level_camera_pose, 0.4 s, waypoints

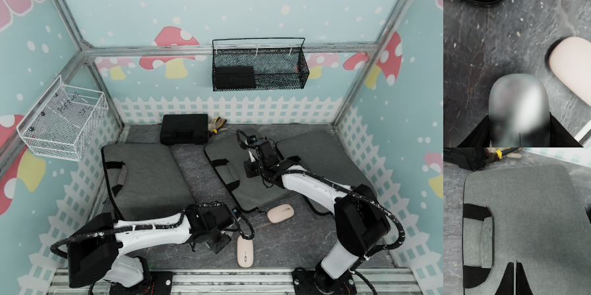R 117 757 526, -23 72 65, 94 0 33, 0. L -9 839 265, 26 95 20, 60 0 -80, 58. Camera 886, 0 78 63, 100 0 0
R529689381477572565594500533000 L498710316526595520560500420058

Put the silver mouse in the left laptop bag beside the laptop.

L498702316524595519560501420052
